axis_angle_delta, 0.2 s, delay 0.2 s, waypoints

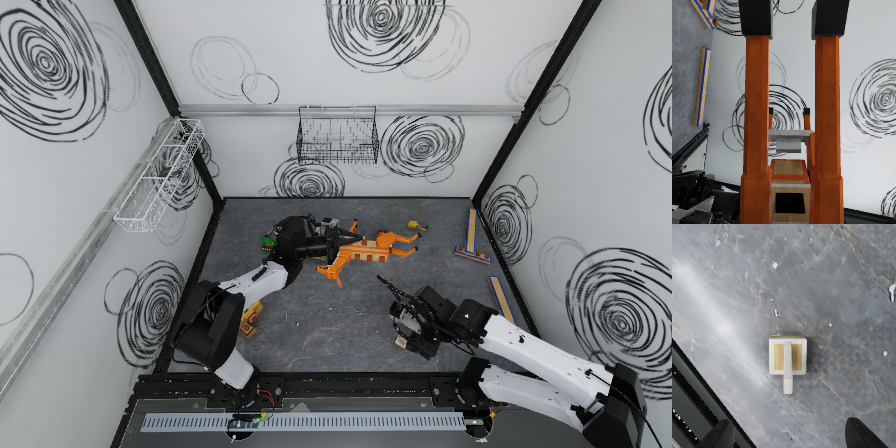R 121 -163 84, 13 22 -97, 84 -54 0, 63. L 319 -1 265, 12 -99 -2, 24 1 97, 32. Camera -126 65 886, 64 -1 -77, 0 -100 1

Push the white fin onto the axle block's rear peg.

right position: 0.5 0.6 -3.3; rotation: -0.55 -0.45 -0.70 0.4; gripper: 6.3
left position: 0.0 0.0 0.0; rotation: 0.22 0.16 -0.96 0.4; gripper: 1.8
